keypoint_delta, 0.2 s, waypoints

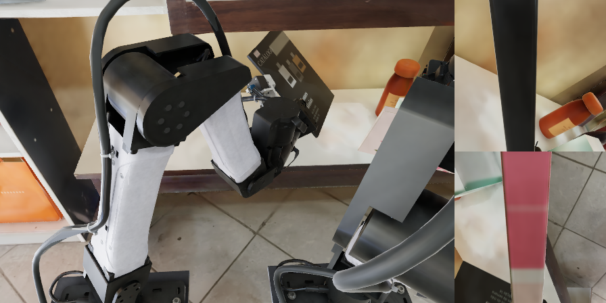R 306 334 379, 13 92 38, -32 40 -86, 11. L 150 418 532, 44 8 89, 62 -75 -24, 7. Camera 550, -1 72 69, 100 1 0

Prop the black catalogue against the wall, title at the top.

R500500500496505490503496510 L529506506521513485525496488
